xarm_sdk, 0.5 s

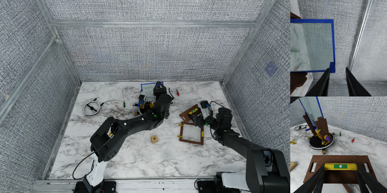R 367 -229 139, 77 52 -37, 56 -83 0, 68. L 460 -19 266, 100 6 0, 0 13 99, 38. Camera -119 60 885, 63 0 -78, -1 -100 0
right.set_servo_cartesian([367.4, -229.3, 138.7, 179.6, -68.3, 34.3])
right.set_gripper_position(607)
left.set_servo_cartesian([460.4, -18.8, 265.9, 90.2, 7.6, 93.5])
left.set_gripper_position(344)

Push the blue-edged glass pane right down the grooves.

right.set_servo_cartesian([367.3, -229.1, 138.6, 179.6, -68.4, 34.3])
right.set_gripper_position(239)
left.set_servo_cartesian([469.9, -21.0, 254.8, 91.0, 7.3, 93.2])
left.set_gripper_position(350)
